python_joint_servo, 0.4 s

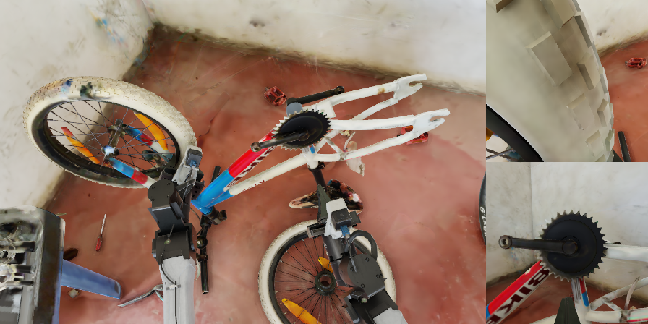R joints 34 67 49 37 14 -5, 351 -25 422, 90 31 30, 33 -95 0, 0. L joints 15 79 75 -4 7 34, 449 309 388, 98 14 -16, 3 -84 -54, 46. Camera -8 1 1117, 52 18 -84, 10 -98 -15
right.servo_j([0.587, 1.176, 0.849, 0.639, 0.243, -0.083])
right.gripper.move(0.000)
left.servo_j([0.258, 1.387, 1.305, -0.077, 0.118, 0.593])
left.gripper.move(0.046)

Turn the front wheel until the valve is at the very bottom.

right.gripper.move(0.079)
left.servo_j([0.260, 1.372, 1.296, -0.079, 0.114, 0.602])
left.gripper.move(0.084)
